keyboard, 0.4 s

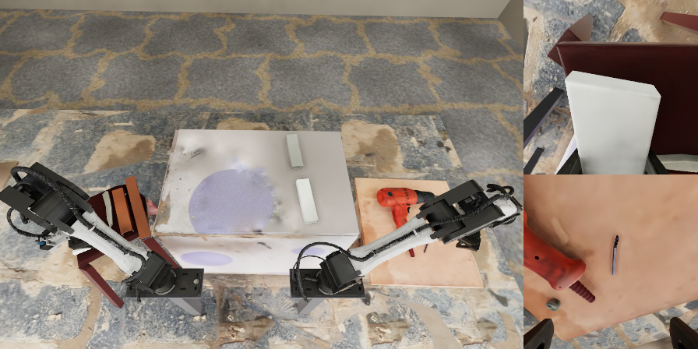R 628 904 347, -7 100 3, 85 7 -53, 93. L -548 923 337, 2 100 -1, -43 2 90, 45. Camera 1007, 1 84 55, 100 -2 0

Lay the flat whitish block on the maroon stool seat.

L> a1 f13 x45
